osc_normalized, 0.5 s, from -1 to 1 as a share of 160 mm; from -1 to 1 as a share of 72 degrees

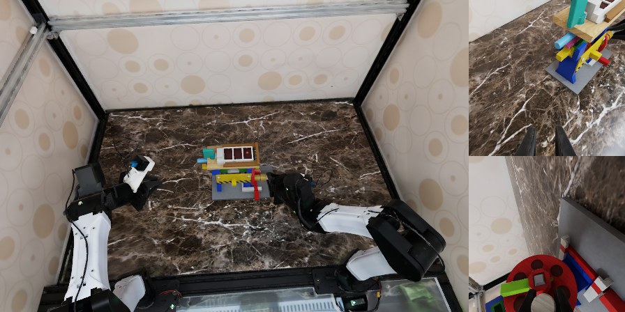R 328 -108 91, 81 34 -47, -51 3 -86, 15. L 278 253 201, 57 -63 -53, -74 -67 0, 19. Camera -113 46 927, 54 -4 -84, -7 -100 0

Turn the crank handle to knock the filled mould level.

[0.039, -0.003, -0.008, -0.017, 0.021, 0.007, 0.72, 0.000, 0.000, 0.000, 0.000, 0.000, 0.000, 0.60]
